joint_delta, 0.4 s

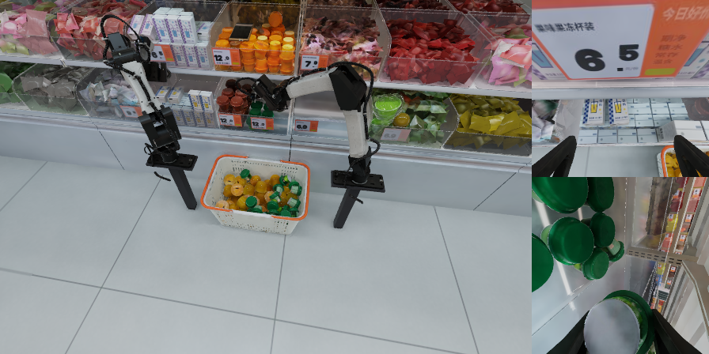R joints 66 112 83 -26 56 -42, 312 -37 544, 89 -4 -45, 46 1 89, 56. L joints 41 40 65 -67 34 26, 192 442 686, 83 -2 -55, -2 -100 1, 94. Camera -677 -130 1198, 62 10 -78, 15 -99 -1

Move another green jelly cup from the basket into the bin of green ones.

R466559515460451512497
